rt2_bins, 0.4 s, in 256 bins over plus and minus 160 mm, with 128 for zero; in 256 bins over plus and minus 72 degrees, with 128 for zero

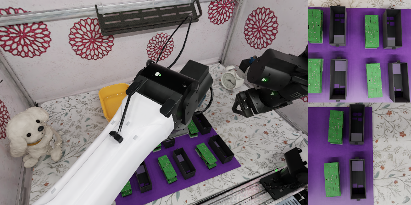R 173 -147 273, 50 0 -87, -2 -100 -1, 68. L 184 133 273, 48 -2 -87, -3 -100 1, 68. Camera -80 239 651, 67 -25 -69, -36 -93 0

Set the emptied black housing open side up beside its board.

0 128 128 128 128 128 128 66 128 127 128 128 128 128 66
